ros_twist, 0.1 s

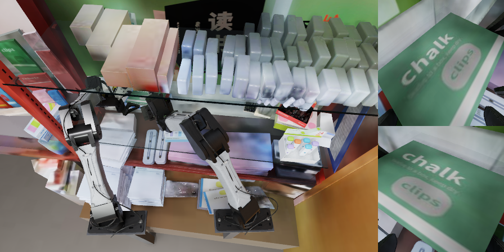R 511 122 49, 78 32 -53, 38 -92 1, 92. L 543 225 54, 41 -75 -52, -89 -46 -3, 92. Camera -133 -47 877, 53 1 -85, -2 -100 -2

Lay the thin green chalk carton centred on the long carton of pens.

right_twist: {linear: {x: -0.004, y: 0.001, z: -0.017}, angular: {x: -0.03, y: 0.04, z: 0.00}}
right_gripper: {position: 0.092}
left_twist: {linear: {x: 0.006, y: 0.029, z: -0.009}, angular: {x: 0.07, y: 0.00, z: 0.08}}
left_gripper: {position: 0.092}
